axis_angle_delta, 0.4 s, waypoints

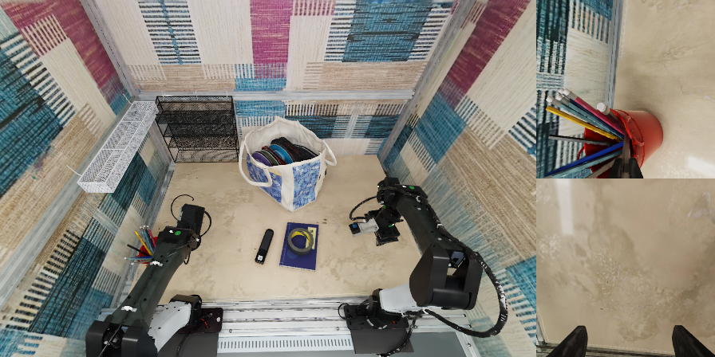R 237 -338 123, 0 -1 -100, 99 13 -1, 67. L 228 382 151, 40 61 -69, 11 -78 -62, 6. Camera -134 53 879, 65 -1 -76, -2 -100 0

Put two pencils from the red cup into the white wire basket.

right position: 0.0 0.0 0.0; rotation: -0.06 -0.32 -0.95 0.1; gripper: 6.8
left position: 1.4 -6.1 11.3; rotation: -0.89 -0.39 -0.23 1.0; gripper: 0.0
